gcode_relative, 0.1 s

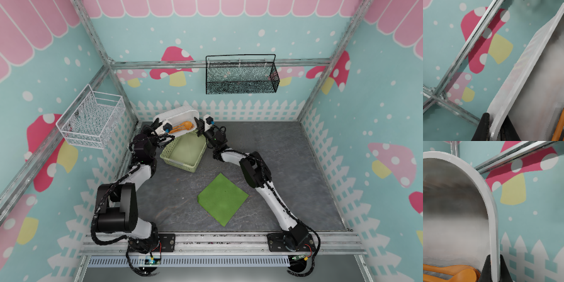R 573 126 197, 69 63 37, 68 -73 -2, 5. L 468 296 286, 99 -11 11, 2 -62 -79, 12. Camera -123 44 884, 62 0 -79, 0 -100 0

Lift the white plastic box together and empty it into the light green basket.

T1 G91 G1 X-1.9 Y-1.1 Z0.2 A1.1 B-1.7 C-0.1 S0.0
T2 G91 G1 X-4.2 Y-2.4 Z-0.3 A1.0 B-1.6 C0.1 S0.0
